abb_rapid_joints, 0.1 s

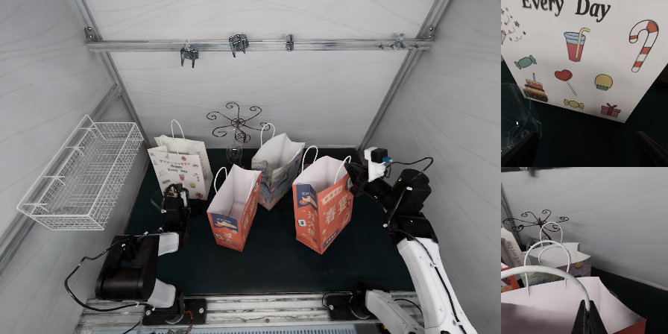R joints -7 53 52 -8 -33 -5, 326 -254 364, 89 44 -12, 44 -90 0, 3. L joints -2 86 23 37 -7 -3, 383 318 92, 89 10 -44, 11 -99 1, 94. Camera -124 65 890, 65 -2 -76, -2 -100 1
T_ROB_R: MoveAbsJ [-7.5,52.5,52.2,-8.5,-33.2,-4.7], vmax, fine, tool0;
T_ROB_R: g_MoveTo 3.0;
T_ROB_L: MoveAbsJ [-1.6,85.8,22.8,37.0,-6.7,-3.2], vmax, fine, tool0;
T_ROB_L: g_MoveTo 94.4;

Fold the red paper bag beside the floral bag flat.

T_ROB_R: MoveAbsJ [-3.0,57.3,62.4,-28.6,-19.3,-9.0], vmax, fine, tool0;
T_ROB_R: g_MoveTo 0.0;
